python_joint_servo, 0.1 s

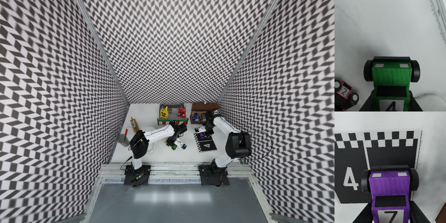R joints 3 94 68 -63 0 -93, 287 -286 89, 0 -1 -100, 99 12 0, 42. L joints -57 107 87 -74 -1 66, 183 27 108, -3 4 -100, -83 56 5, 38. Camera -112 59 896, 63 1 -77, 0 -100 -1
right.servo_j([0.057, 1.638, 1.187, -1.104, 0.006, -1.625])
right.gripper.move(0.042)
left.servo_j([-1.002, 1.861, 1.521, -1.284, -0.017, 1.156])
left.gripper.move(0.038)

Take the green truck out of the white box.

right.servo_j([0.049, 1.661, 1.170, -1.053, 0.007, -1.639])
right.gripper.move(0.000)
left.servo_j([-1.043, 1.924, 1.601, -1.242, -0.022, 1.194])
left.gripper.move(0.000)
